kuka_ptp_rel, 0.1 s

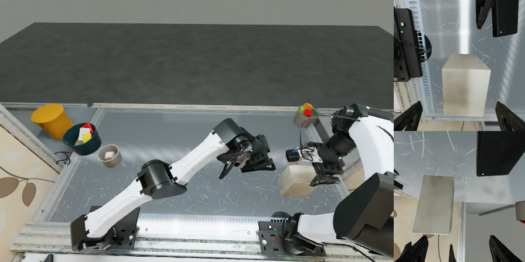R joints -60 24 176 77 -23 19, -250 261 134, 3 73 -68, -100 0 -5, 76. L joints 157 76 68 -85 -7 -113, -186 365 170, 0 -13 -99, -100 0 0, 94. Camera 119 3 715, -65 -2 -76, -3 100 0

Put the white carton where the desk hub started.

R: PTP_REL {A1 0.29, A2 -0.73, A3 -1.09, A4 1.85, A5 1.11, A6 -0.05}
R: GRIP(76.1)
L: PTP_REL {A1 0.03, A2 0.10, A3 0.10, A4 -0.08, A5 0.02, A6 -0.08}
L: GRIP(94.6)
